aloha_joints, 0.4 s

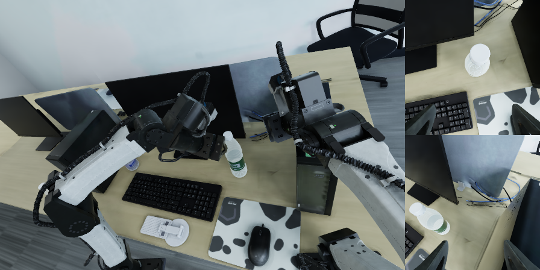R joints 14 53 63 -44 -1 0, 283 -238 300, 81 21 -54, 25 -97 0, 66. L joints -58 103 110 -67 -16 -25, 272 -32 255, 49 -26 -83, -48 -88 -1, 89. Camera -148 -180 710, 70 26 -67, 5 -95 -32
[-1.011, 1.806, 1.924, -1.166, -0.287, -0.430, 0.95, 0.245, 0.919, 1.107, -0.761, -0.010, -0.006, 0.71]

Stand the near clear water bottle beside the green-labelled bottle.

[-1.009, 1.808, 1.934, -1.085, -0.325, -0.413, 0.95, 0.236, 0.920, 1.109, -0.727, -0.011, -0.005, 0.71]
